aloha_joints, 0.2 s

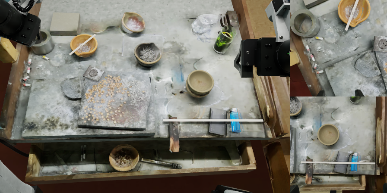R joints -13 77 99 -84 -7 -12, 275 -270 313, 48 1 -87, 2 -100 0, 94. L joints 6 104 106 -72 7 26, 411 250 226, 37 -8 -92, -36 -93 -6, 34. Camera -3 -1 703, 45 -6 -89, -3 -100 6
[0.098, 1.808, 1.857, -1.250, 0.117, 0.456, 0.36, -0.222, 1.338, 1.720, -1.461, -0.123, -0.214, 1.00]

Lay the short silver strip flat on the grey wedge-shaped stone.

[0.058, 1.911, 1.913, -1.188, 0.114, 0.527, 0.35, -0.222, 1.338, 1.720, -1.461, -0.123, -0.214, 1.00]
